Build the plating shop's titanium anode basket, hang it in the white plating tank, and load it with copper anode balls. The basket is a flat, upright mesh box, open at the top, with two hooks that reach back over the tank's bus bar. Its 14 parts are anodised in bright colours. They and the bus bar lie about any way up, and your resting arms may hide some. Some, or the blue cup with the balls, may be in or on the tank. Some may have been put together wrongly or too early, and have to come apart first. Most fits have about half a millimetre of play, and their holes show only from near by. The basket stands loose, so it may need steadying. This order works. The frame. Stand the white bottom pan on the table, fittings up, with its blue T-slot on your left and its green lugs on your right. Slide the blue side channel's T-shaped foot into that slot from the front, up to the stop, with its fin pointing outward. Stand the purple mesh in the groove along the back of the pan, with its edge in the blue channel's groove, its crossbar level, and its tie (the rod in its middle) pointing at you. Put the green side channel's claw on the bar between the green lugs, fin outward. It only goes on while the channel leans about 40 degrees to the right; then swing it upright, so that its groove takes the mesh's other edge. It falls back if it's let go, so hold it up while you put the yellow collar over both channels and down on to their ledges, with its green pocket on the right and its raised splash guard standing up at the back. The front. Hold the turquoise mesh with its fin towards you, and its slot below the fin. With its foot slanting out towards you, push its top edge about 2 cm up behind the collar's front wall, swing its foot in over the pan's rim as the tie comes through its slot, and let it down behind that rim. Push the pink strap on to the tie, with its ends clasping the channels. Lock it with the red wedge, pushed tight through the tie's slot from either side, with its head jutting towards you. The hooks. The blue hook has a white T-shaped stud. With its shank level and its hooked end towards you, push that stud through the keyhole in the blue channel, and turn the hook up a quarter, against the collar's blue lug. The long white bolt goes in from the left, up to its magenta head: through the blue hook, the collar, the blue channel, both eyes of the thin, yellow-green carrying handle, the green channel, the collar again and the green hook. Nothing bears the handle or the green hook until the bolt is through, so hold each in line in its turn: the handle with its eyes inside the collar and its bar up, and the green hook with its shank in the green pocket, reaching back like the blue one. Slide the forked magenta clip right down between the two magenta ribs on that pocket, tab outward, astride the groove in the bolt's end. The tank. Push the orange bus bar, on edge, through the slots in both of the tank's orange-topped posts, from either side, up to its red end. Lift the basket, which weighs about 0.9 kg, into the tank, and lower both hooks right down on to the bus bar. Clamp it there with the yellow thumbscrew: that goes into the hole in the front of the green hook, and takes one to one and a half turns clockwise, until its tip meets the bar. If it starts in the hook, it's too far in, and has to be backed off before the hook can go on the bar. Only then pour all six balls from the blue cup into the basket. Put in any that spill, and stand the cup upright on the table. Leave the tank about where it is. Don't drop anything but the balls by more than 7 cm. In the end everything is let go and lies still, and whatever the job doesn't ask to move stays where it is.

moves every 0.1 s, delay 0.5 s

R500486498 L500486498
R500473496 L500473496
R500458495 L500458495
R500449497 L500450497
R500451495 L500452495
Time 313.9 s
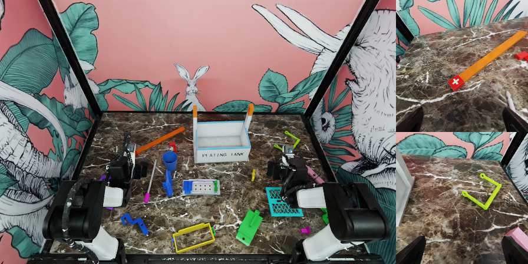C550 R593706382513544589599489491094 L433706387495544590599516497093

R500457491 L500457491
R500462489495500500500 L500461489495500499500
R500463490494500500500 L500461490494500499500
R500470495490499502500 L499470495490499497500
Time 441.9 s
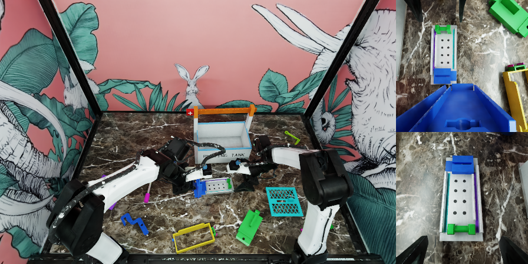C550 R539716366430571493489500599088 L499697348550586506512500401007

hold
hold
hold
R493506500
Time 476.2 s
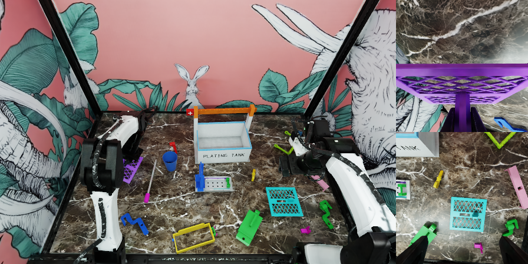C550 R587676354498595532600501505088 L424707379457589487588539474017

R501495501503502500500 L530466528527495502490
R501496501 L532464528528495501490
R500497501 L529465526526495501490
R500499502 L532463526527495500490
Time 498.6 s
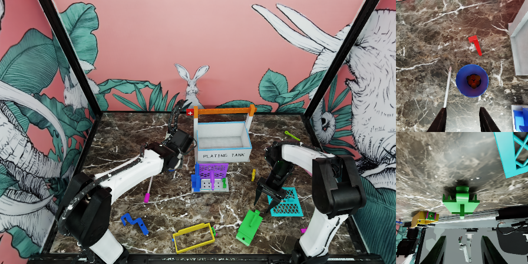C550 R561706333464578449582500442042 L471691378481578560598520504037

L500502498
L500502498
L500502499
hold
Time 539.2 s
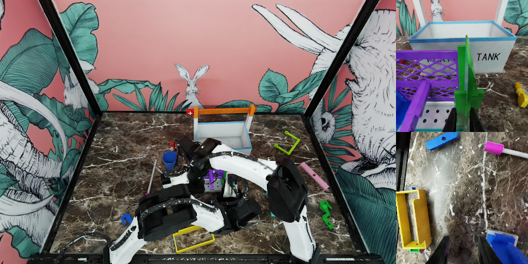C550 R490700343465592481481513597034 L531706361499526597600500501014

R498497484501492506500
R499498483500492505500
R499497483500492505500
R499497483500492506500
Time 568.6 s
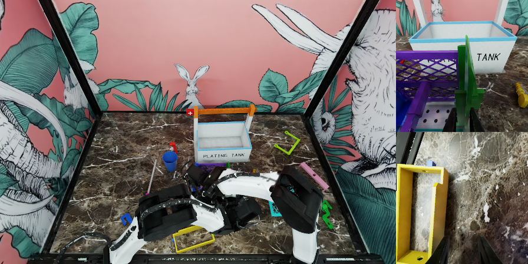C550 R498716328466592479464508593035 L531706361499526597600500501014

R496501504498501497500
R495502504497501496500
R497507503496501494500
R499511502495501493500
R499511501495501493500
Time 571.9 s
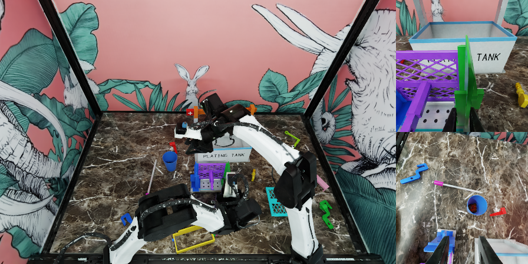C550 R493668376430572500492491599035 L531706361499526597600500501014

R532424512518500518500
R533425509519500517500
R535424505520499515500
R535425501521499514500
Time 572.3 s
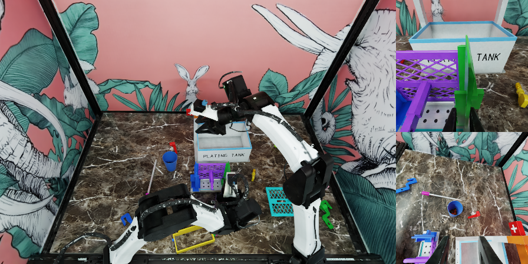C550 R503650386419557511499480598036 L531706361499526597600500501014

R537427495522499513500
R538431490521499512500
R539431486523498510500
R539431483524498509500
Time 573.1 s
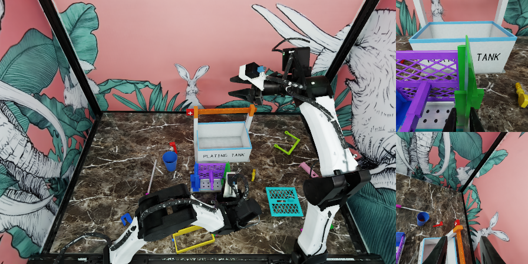C550 R529611392408526530514451586039 L531706361499526597600500501014

R501541524495498499500
R500527518
R501528517498499499500
R502534518496499499500
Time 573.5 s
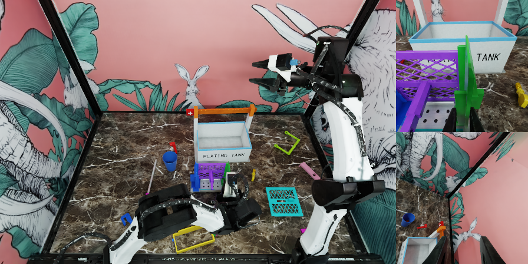C550 R541599389407515533517438577039 L531706361499526597600500501014

R502544520494499499500
R502535518495499499500
R502537516495499499500
R502539515495499499500
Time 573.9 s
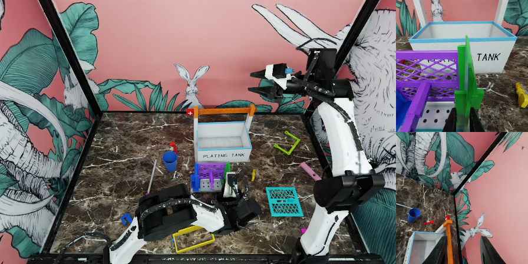C550 R542610393406518530515443581039 L531706361499526597600500501014

R502550515492499499500
R502539513494499500500
R502537511495499500500
R502540510494498500500
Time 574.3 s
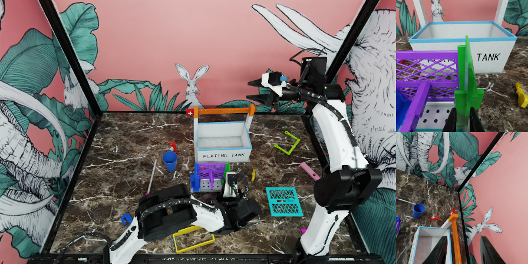C550 R543621396406521528514448584039 L531706361499526597600500501014

R503550509492498500500
R502540508493499500500
R502543506493499500500
R502545505493498501500
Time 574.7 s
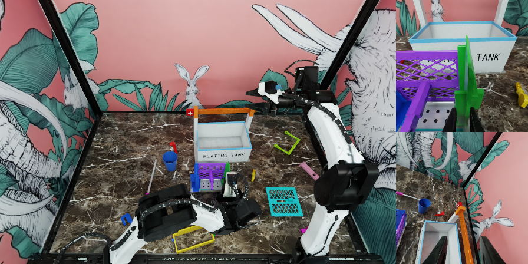C550 R544632398406524526512454588039 L531706361499526597600500501014

R502551502492498501500
R502540503493498501500
R502540501493498501500
R502542498493498501500
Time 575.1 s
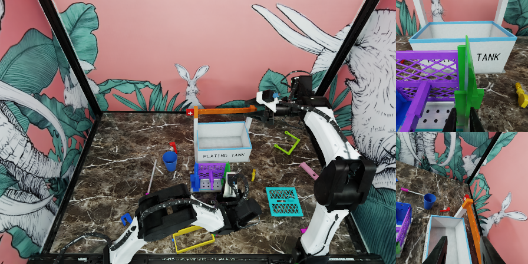C550 R545643398406526523511459591039 L531706361499526597600500501014

R502551494490498501500
R502541496492499501500
R502539495492499502500
R502541492492499502500
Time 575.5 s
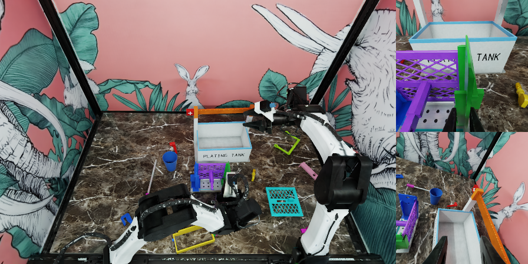C550 R546655396406528521510465593039 L531706361499526597600500501014

R502547488490498502500
R501537491492498502500
R501535489493498502500
R501538485492498503500
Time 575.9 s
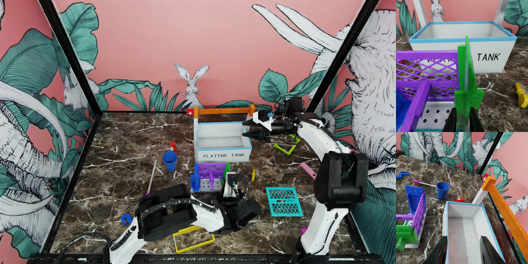C550 R547667393406530517509472596039 L531706361499526597600500501014

R501545480489499503500
R501535485491499503500
R501533484492499503500
R501533481492499503500
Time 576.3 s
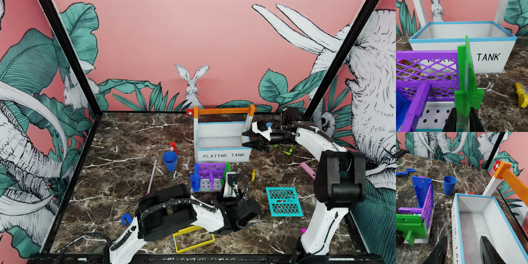C550 R547677389406531515508479597039 L531706361499526597600500501014

R501540474489499503500
R500532480491499503500
R499528482492498504500
R498526483493497504500
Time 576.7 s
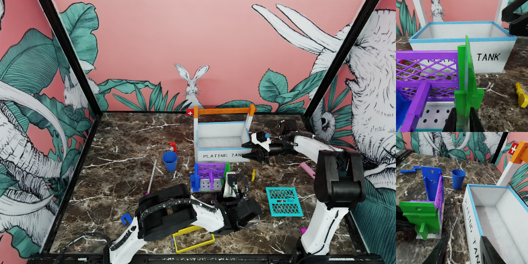C550 R548687383406532511507486599039 L531706361499526597600500501014

R498528481492497504500
R498527481492497504500
R498523483492498504500
R498519485492498504500
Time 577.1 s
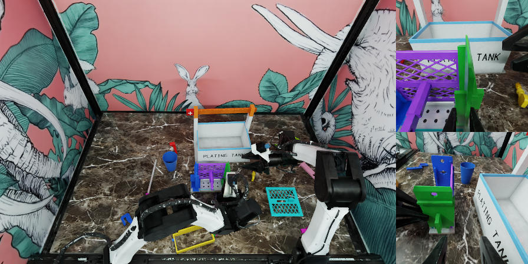C550 R548696376406532509507493600039 L531706361499526597600500501014

R497517488493498504500
R497516491494497504500
R496516492493497504500
R495516492493497504500
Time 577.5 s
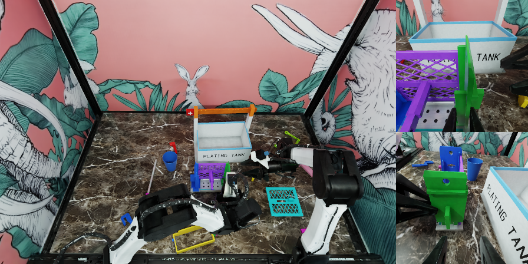C550 R548702371405531505504495600039 L531706361499526597600500501014

R495514494494496504500
R495510496495497504500
R496507496494498503500
R496505496494499503500
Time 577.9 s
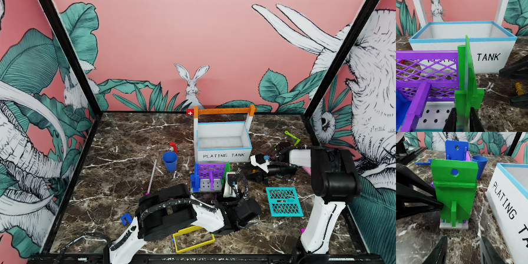C550 R548706369405530503502494600039 L531706361499526597600500501014

R496504496493499503500
R496504496493499503500
R496504496493499503500
R497504497494499502500
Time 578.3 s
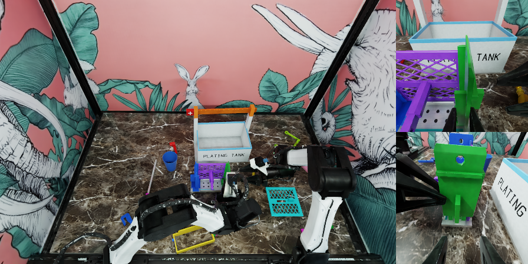C550 R548709368404528501499494600039 L531706361499526597600500501014

R497502498496500501500
hold
hold
hold
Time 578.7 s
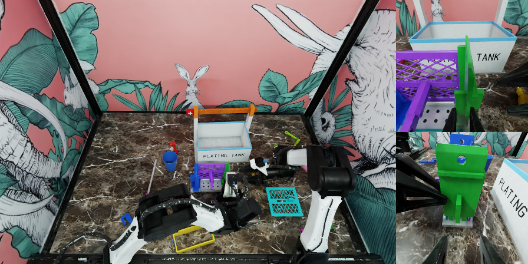C550 R548710368404527500499495600039 L531706361499526597600500501014

hold
hold
hold
hold
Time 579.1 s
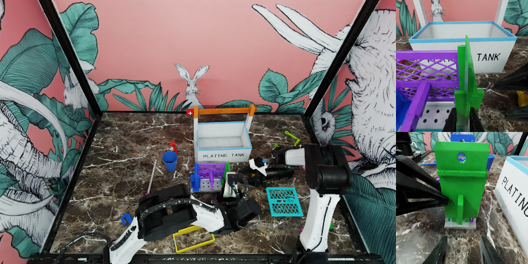C550 R547710367403526498498499600039 L531706361499526597600500501014

hold
hold
hold
hold
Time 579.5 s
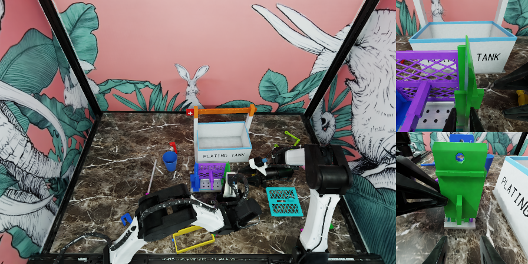C550 R547710367403526499498500600039 L531706361499526597600500501014

hold
R492501499500500501500
R486503498
R482503498500501502500
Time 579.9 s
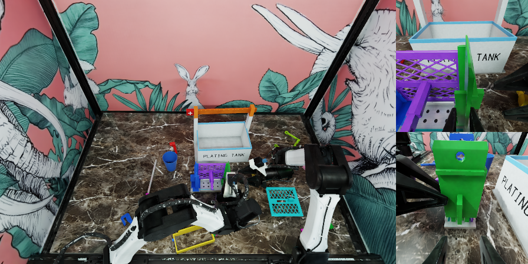C550 R547711367403526499499500600039 L531706361499526597600500501014

R486499503502502502500
R490497509503502502500
R491496511504502502500
R491496510504501501500
R490497506503501501500
R491496507503501501500
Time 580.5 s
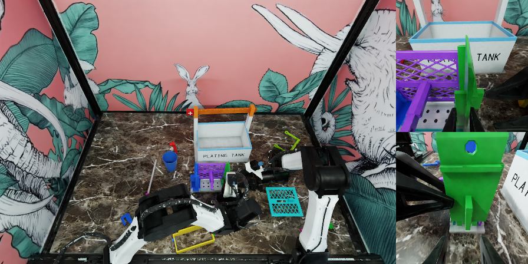C550 R543713364403526497498504600039 L531706361499526597600500501014

R491496507503501501500
R493496507504501501500
R496496507504501500500
R498496506504501500500
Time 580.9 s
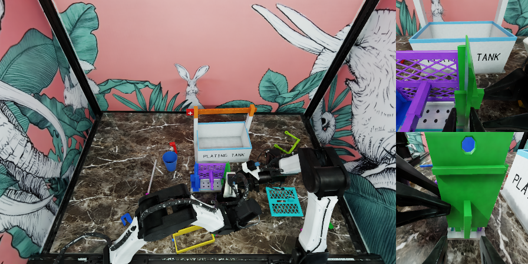C550 R540714365403525498499504600039 L531706361499526597600500501014

R499495506504500500500
R500496505504500500500
R500496505504500500500
R499496505504500500500
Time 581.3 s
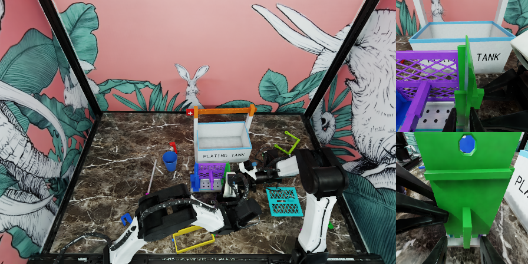C550 R537715365403524498500504600039 L531706361499526597600500501014

R500496505504500500500
R500496504503500500500
R500497504
R500498503
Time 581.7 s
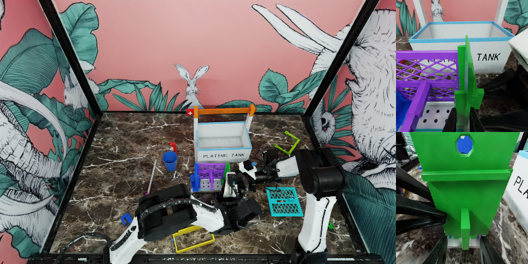C550 R537714365403524499500504600039 L531706361499526597600500501014

R500499502
hold
hold
R500500501
R499500501
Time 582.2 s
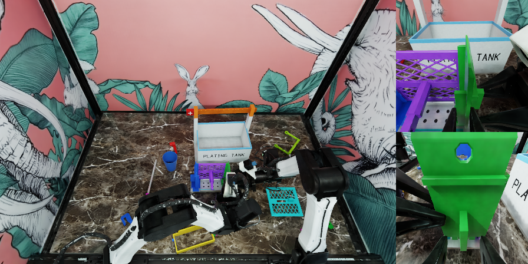C550 R537714366403524499500502600039 L531706361499526597600500501014

R499501501501500500461
R499501500500500500461
R500501500500500499483
R500501501500500499495
R500501500500500499495
R500501501500501499495
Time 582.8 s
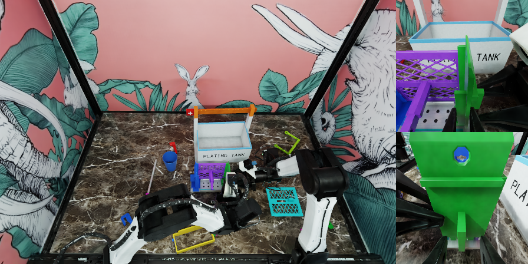C550 R537713366403524500500501600028 L531706361499526597600500501014

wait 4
L500500500500500500522
L500500500500500500522
L500500500500500500518
R501501499
R501501498
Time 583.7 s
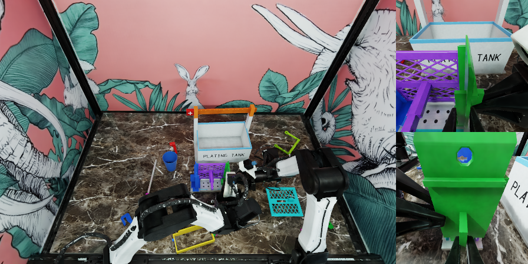C550 R536713366403524499500501600007 L530706361499525597600499501014

R501501498
R501501498
R501501498
R501501498
